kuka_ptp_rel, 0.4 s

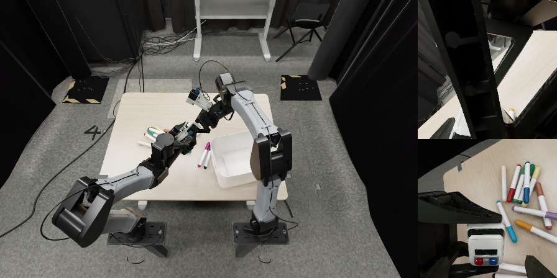R joints 18 109 103 -69 -47 -41, 346 14 213, -7 75 -66, 90 -24 -37, 73. L joints -31 73 27 34 -6 30, 345 40 189, 88 -42 -19, -46 -73 -50, 56. Camera -172 -25 902, 55 -1 -83, 0 -100 1

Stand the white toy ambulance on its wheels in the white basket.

R: PTP_REL {A1 1.82, A2 -0.67, A3 -2.95, A4 4.42, A5 1.34, A6 2.16}
R: GRIP(72.1)
L: PTP_REL {A1 0.05, A2 0.12, A3 -0.18, A4 0.45, A5 0.14, A6 -0.30}
L: GRIP(14.3)
